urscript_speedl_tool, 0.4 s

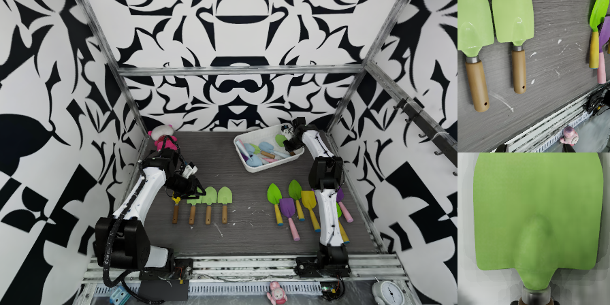R 345 858 717, -6 94 35, 92 -8 39, 22. L -117 712 355, 63 77 -1, 77 -63 1, 38. Camera 884, 0 78 63, 100 0 0

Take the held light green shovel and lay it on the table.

speedl(in_tool([0.049, 0.011, -0.110, -0.07, 0.16, -0.02]), a=5) # right
rq_move(255) # right
speedl(in_tool([0.000, 0.000, 0.000, 0.00, 0.00, 0.00]), a=5) # left
rq_move(153) # left
